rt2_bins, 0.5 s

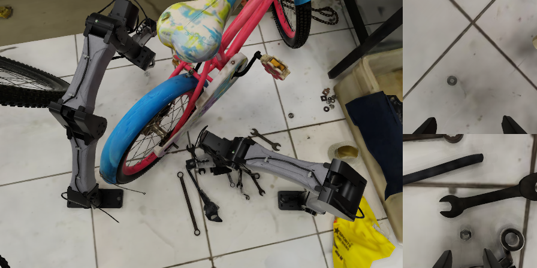R 135 -37 49, -7 27 -96, 97 23 -1, 32. L 490 208 149, 20 -20 -96, -56 -83 5, 66. Camera 64 10 881, 21 -1 -98, 1 -100 1

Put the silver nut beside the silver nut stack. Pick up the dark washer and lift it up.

0 128 128 128 128 128 128 163 135 131 92 137 138 138 68
